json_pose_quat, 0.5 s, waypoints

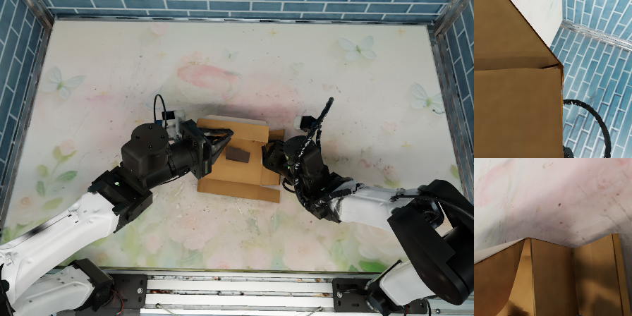R 338 -67 43, 70 42 -58, -10 -75 -65, 24. L 295 32 200, 56 -77 -30, 42 -5 91, 2. Camera 0 9 839, 36 0 -93, 2 -100 0
{"right": {"position": [0.338, -0.067, 0.043], "rotation": [0.307, -0.873, 0.175, -0.337], "gripper": 0.024}, "left": {"position": [0.295, 0.032, 0.200], "rotation": [0.585, 0.718, 0.365, 0.093], "gripper": 0.002}}

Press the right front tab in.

{"right": {"position": [0.297, -0.065, 0.055], "rotation": [0.311, -0.874, 0.173, -0.332]}, "left": {"rotation": [0.584, 0.718, 0.366, 0.094], "gripper": 0.000}}
